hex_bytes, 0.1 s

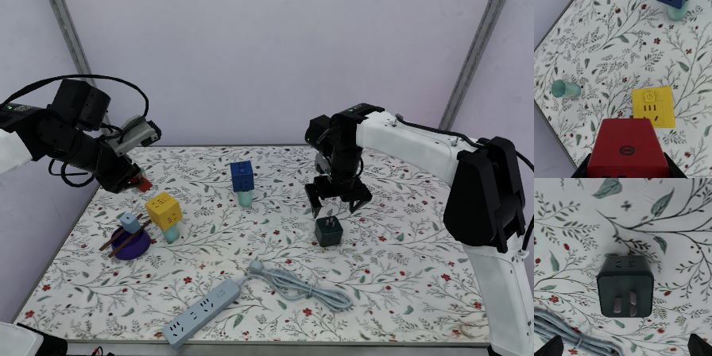R 150 539 501, -4 100 0, 98 4 20, 93. L -295 414 498, 16 82 55, 69 30 -65, 48. Camera 650, -1 65 76, 100 2 0

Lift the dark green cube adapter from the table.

7FF8017F780B8087FD00076D7AC8337B775D76AA87
